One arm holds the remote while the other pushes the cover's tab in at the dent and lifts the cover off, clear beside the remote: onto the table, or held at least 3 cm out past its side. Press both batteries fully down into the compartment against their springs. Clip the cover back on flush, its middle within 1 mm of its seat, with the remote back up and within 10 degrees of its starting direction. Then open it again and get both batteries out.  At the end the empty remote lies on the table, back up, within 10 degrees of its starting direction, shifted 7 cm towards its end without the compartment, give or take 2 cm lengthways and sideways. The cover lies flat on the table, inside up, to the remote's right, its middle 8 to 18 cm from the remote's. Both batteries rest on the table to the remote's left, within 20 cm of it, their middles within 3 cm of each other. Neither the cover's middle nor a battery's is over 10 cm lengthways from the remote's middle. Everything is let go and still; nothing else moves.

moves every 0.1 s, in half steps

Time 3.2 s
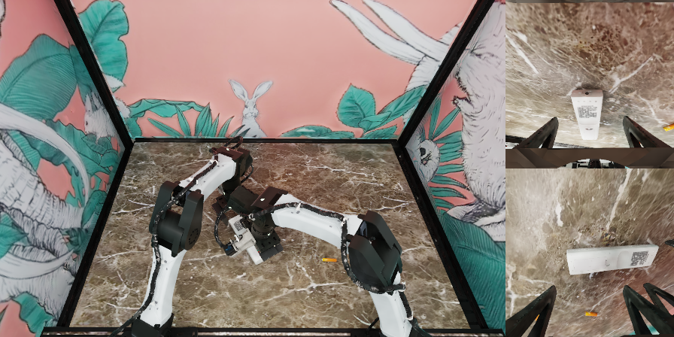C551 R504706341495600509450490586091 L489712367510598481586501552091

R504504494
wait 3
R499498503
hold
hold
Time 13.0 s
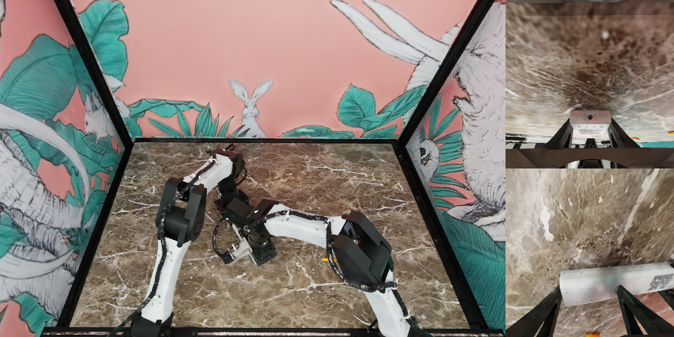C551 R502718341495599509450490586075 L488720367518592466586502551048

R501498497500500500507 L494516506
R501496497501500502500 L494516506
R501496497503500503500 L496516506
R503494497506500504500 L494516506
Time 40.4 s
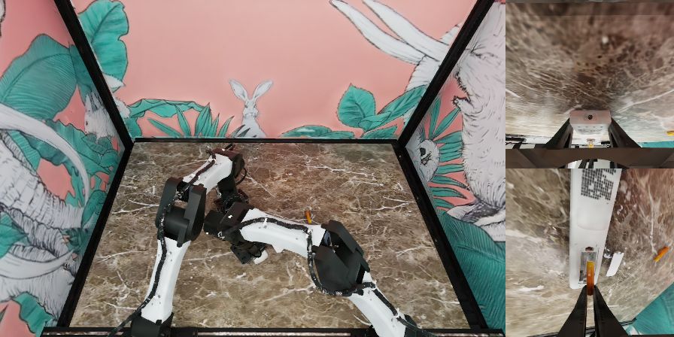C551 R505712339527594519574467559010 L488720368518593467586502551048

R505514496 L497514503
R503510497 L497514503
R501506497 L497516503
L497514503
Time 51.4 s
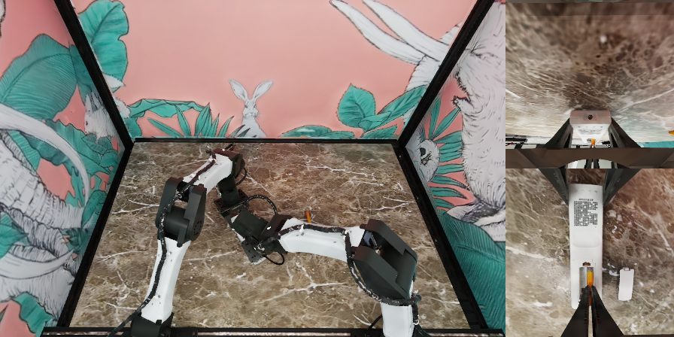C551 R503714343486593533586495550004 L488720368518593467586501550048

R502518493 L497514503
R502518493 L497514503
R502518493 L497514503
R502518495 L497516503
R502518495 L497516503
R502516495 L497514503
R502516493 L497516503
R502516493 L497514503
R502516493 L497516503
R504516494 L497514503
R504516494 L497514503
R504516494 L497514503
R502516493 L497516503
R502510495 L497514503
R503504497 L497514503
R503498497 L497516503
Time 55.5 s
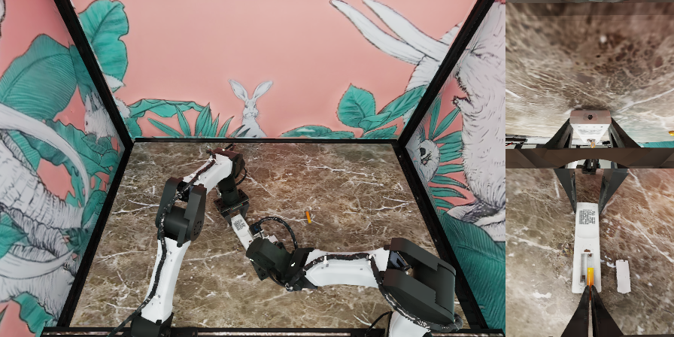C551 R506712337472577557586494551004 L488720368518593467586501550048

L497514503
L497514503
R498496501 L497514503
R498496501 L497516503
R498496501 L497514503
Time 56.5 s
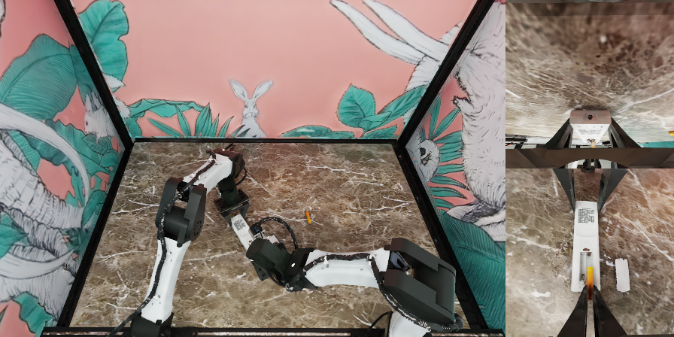C551 R507713337473578557586493550011 L488720368518593467586501550048

R498504501501498504506 L497514503
R487494506503498508500 L497514503
R479486512504500511500 L497516503
R479486512504500511500 L497514503
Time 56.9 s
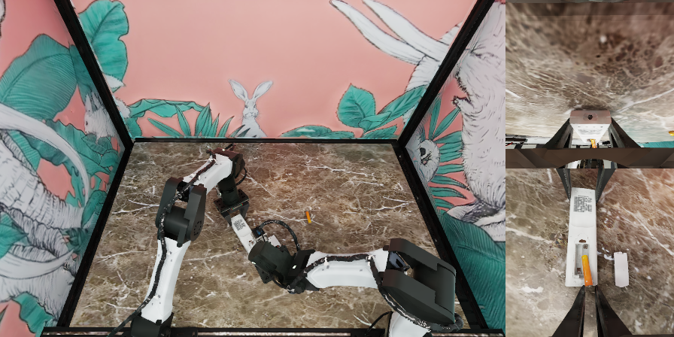C551 R509715336475579556586491550014 L488720368518593467586501550048

R479486512504498511500 L497516503
R479486512504500511500 L497516503
R479486512504500511500 L497514503
R477484512504498511500 L497516503
R477486512504498511500 L497514503
R481488511503500509500 L497514503
R486490507503500508500 L497514503
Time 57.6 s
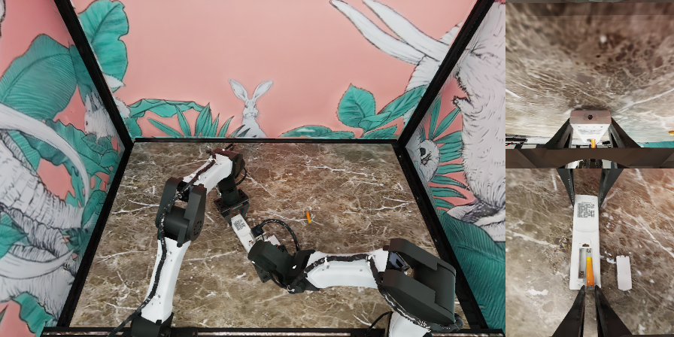C551 R507714336472578556586494551014 L488720368518593467586501550048

R491494505 L497514503
R493496504 L497514503
R496498501 L497516503
L497516503
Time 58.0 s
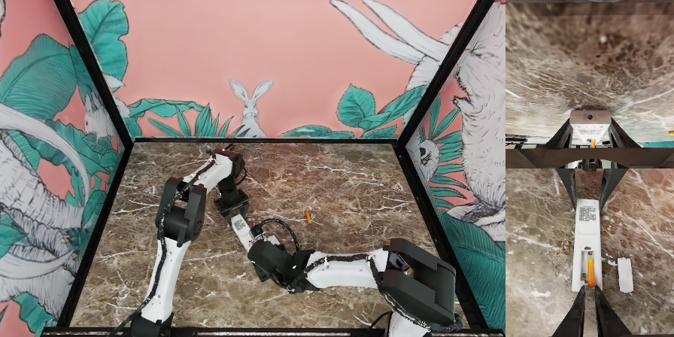C551 R506713336471577557586495551014 L488720368518593467586501550048

L497514503
L497514503
R502496499 L497514503
R505492496 L497514503
R506492494 L497516503
R508492493 L497516503
R509492495501500497495 L497514503
R509492497501502497495 L497514503
R509492497501502497494 L497514503
R509492497501502497495 L497516503
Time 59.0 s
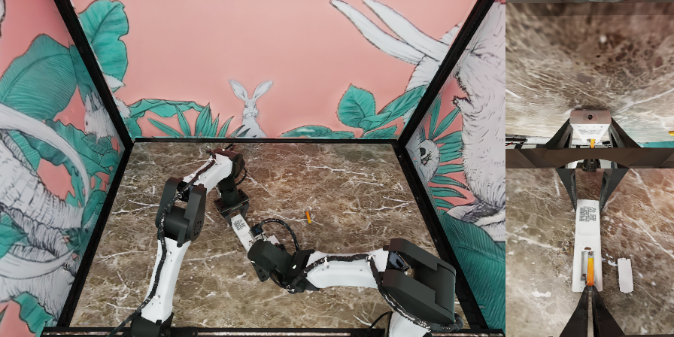C551 R506713336471577557586495551003 L488720368518593467586501550048

R509492497501502497495 L497516503
R508492497 L497514503
R506490498 L497514503
R504492499 L497516503
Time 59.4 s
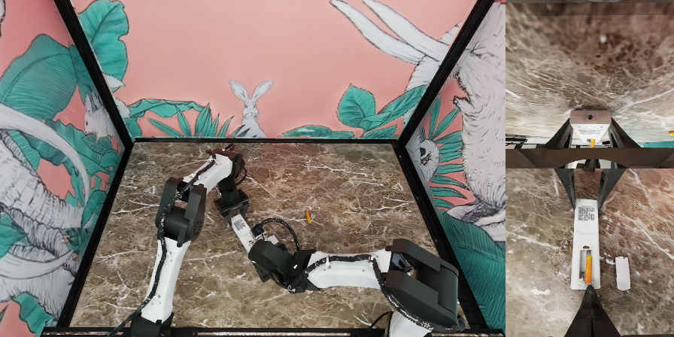C551 R507712336472577557586494551000 L488720368518593467586501550048

R502496499501500502505 L497516503
L497514503
L497514503
R502504499 L497516503
R502504499 L497516503
R502504499 L497516503
R502504499 L497514503
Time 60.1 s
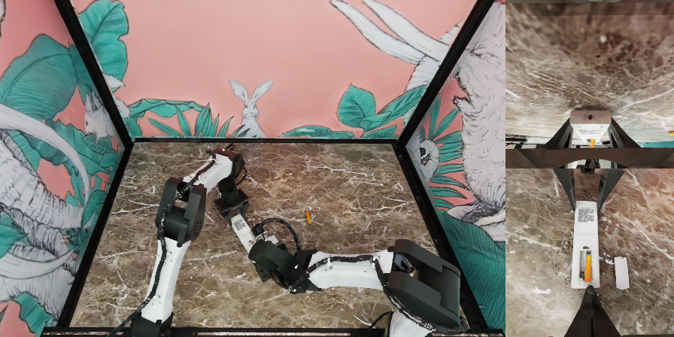C551 R507712336472577557586494550000 L488720368518593467586501550048

L497514503
L497516503
L497514503
L497514503
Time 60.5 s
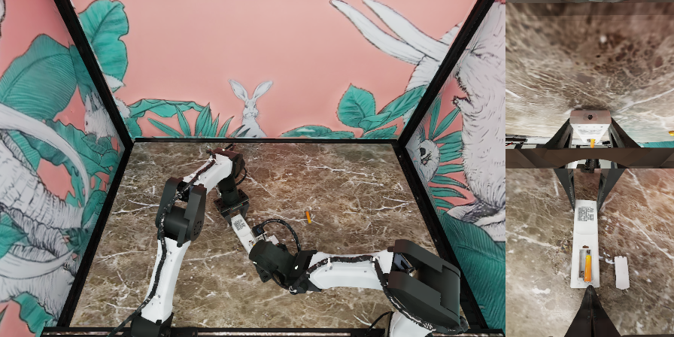C551 R507712336471577557586495550000 L488720368518593467586501550048

L497516503
L497514503
L497516503
R496502499499500498514 L497514503
R494504500499500498506 L497514503
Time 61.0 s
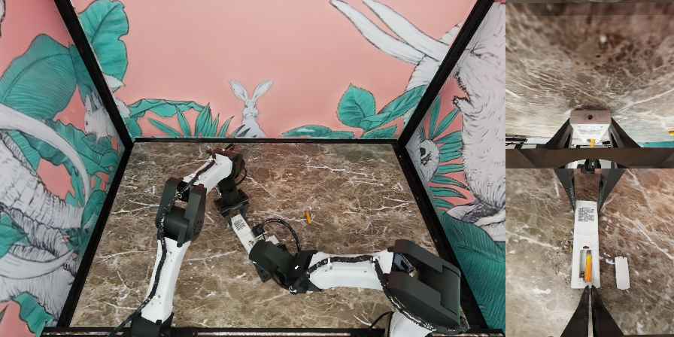C551 R507712336471577557586495550007 L488720368518593467586501550048

R493504504 L497514503
R492506507 L497514503
R490506508 L497514503
R489506510 L497516503
R487508511 L497514503
R486508513 L497514503
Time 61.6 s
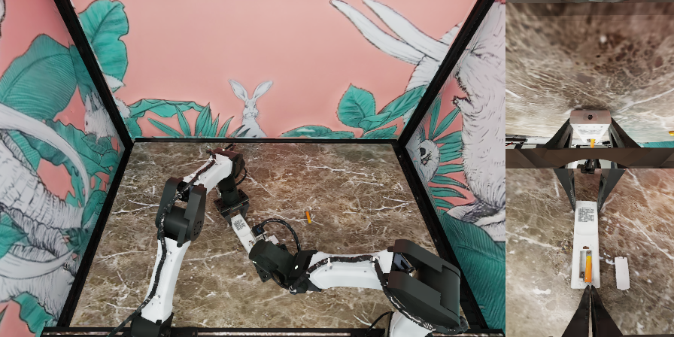C551 R507712336471577557586495550003 L488720368518593467586501550048

R486508515 L497514503
R486508515 L497516503
R484506514 L497516503
R483506512 L497514503
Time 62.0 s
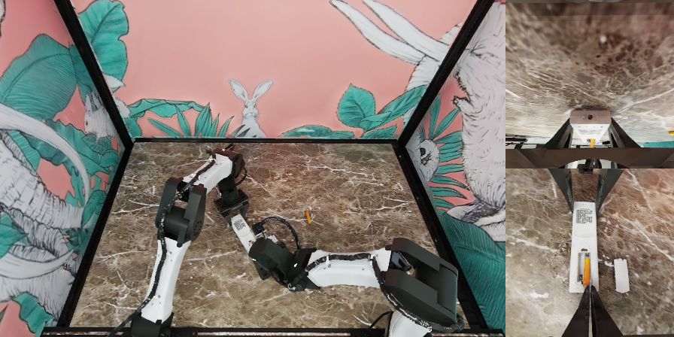C551 R507712338471577557587495550003 L488720368518593467586501550048

R483508512 L497516503
R483508512 L497514503
R485508512 L497516503
R483508512 L497514503
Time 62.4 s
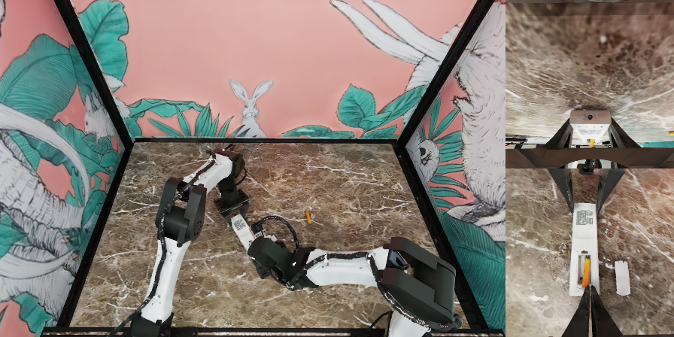C551 R506712338471577557587495550003 L488720368518593467586501550048

R484508510 L497514503
R486508509 L497514503
R487506506 L497514503
R487506506 L497514503
R487506506 L497516503
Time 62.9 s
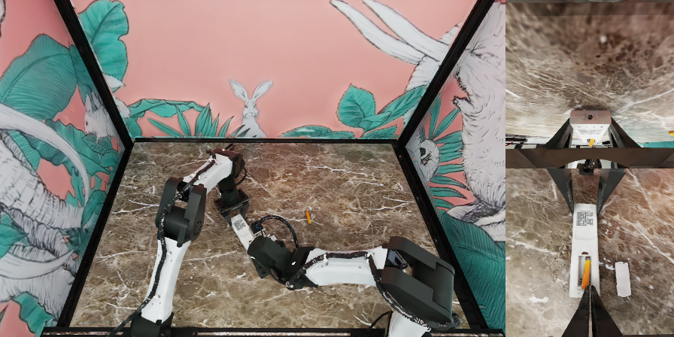C551 R506713339471577557587495550003 L488720368518593467586501550048

R487506506 L497516503
R489506506 L497514503
R492506503 L497514503
R498504501 L497516503
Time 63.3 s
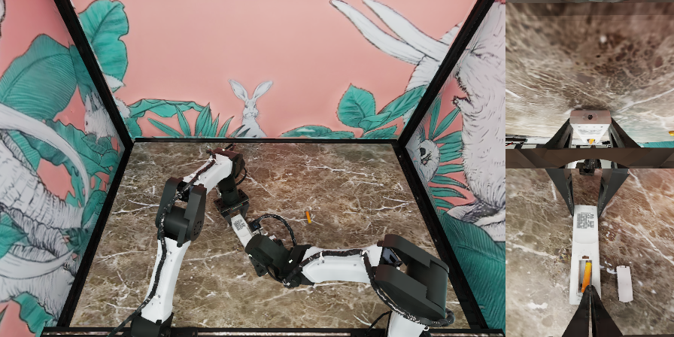C551 R505713340472577557586495550003 L488720368518593467586501550048

L497516503
L497514503
L497514503
L497516503
R499498498 L497514503
R499494498 L497514503
R497490499 L497514503
R497486499 L497514503
R495488498490498495500 L497514503
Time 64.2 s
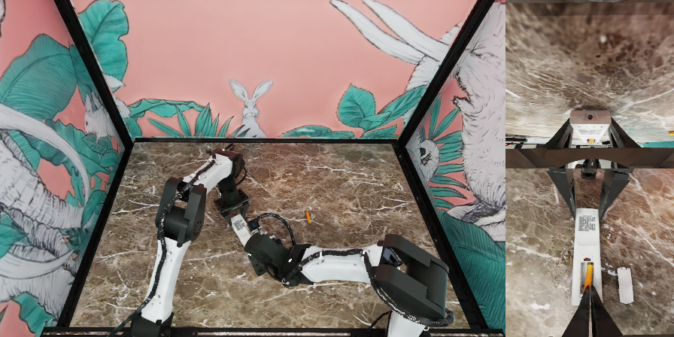C551 R504712340471577557586495550003 L488720368518593467586501550048

R492492496478500491500 L497514503
R492498496470500487496 L497516503
R499512492464500483500 L497514503
R511524483461502478500 L497514503
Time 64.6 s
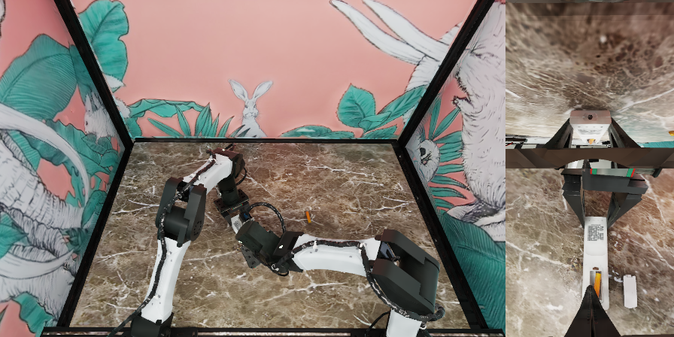C551 R498709342471583548585499552000 L488720368518593467586501550048

R514528478458502476500 L497514503
R517526477465502478500 L497514503
R522526478471502483505 L497514503
R526522476480502486500 L497514503
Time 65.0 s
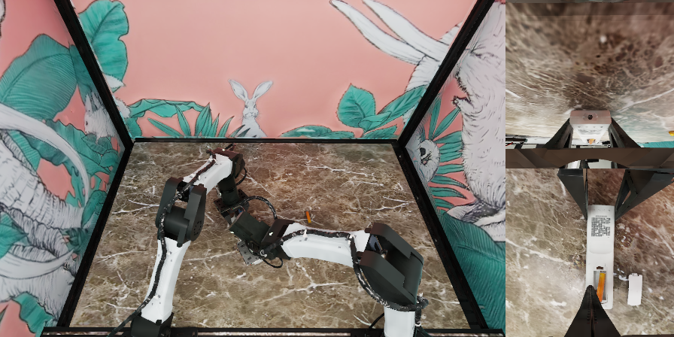C551 R498711342477590536585501552000 L488720368518593467586501550048

R523518481485502488500 L497516503
R518512485490504491500 L497514503
R516508490494504494500 L497514503
R514506491494504494500 L497516503
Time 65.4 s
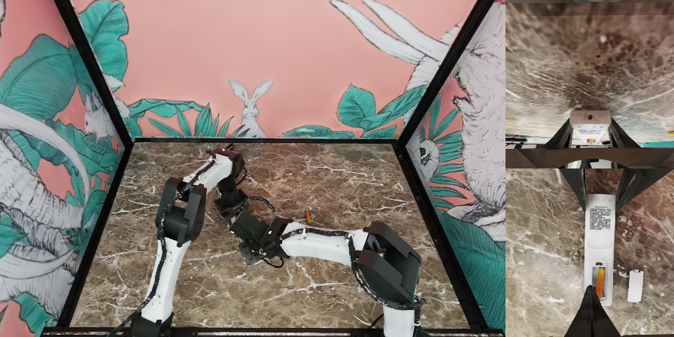C551 R499712341479592533585501552000 L488720368518593467586501550048

R514506493494504496500 L497514503
R513506494496502495500 L497514503
R507504496 L497514503
R505502496 L497514503
